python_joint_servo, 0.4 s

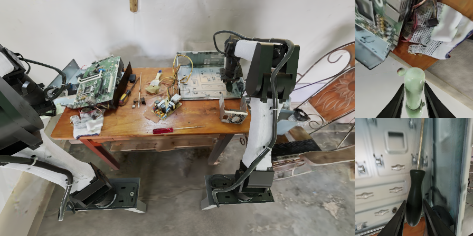R joints -3 133 110 -50 15 -4, 516 -304 49, 28 -27 -92, -7 -96 26, 31. L joints 38 95 76 -56 -2 95, 279 460 126, 18 20 -96, -81 -53 -26, 35. Camera -81 5 560, 58 -4 -81, -4 -100 2
right.servo_j([-0.060, 2.316, 1.918, -0.872, 0.270, -0.069])
right.gripper.move(0.031)
left.servo_j([0.667, 1.664, 1.335, -0.980, -0.038, 1.658])
left.gripper.move(0.035)

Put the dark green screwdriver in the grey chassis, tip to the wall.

right.servo_j([-0.064, 2.328, 1.887, -0.856, 0.240, -0.077])
right.gripper.move(0.000)
left.gripper.move(0.000)
